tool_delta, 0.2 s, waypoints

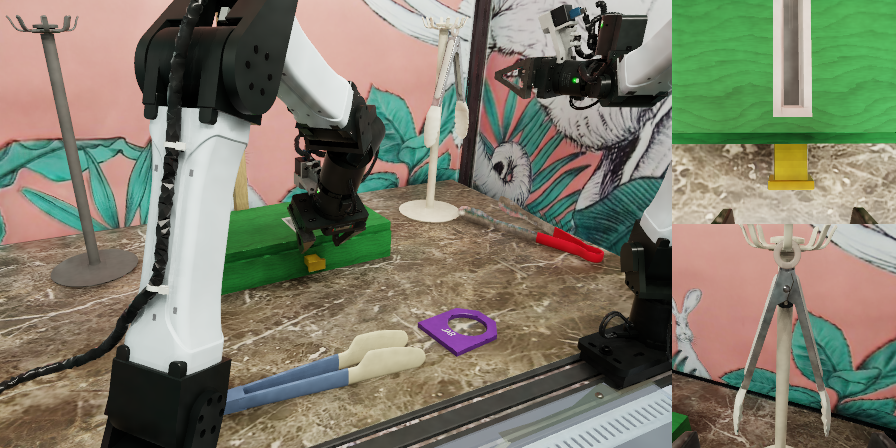R 327 91 939, -67 0 74, 74 0 67, 79. L -26 328 714, -22 87 45, 89 -1 45, 57. Camera 410, 0 38 92, 100 0 0

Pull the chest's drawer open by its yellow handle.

R500500500500500500499 L501501513499500500499
